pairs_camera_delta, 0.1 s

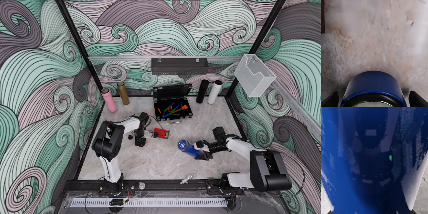R 219 285 808, -78 42 45, -4 -76 64, 65. L -133 237 926, 0 64 76, 1 76 -64, 85. Camera 876, -1 -65 -76

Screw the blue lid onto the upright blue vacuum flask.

R: position x=+0 y=+0 z=+0 grip=-15 | L: rotation rx=-0.5 ry=+0.3 rz=+0.4 grip=-36
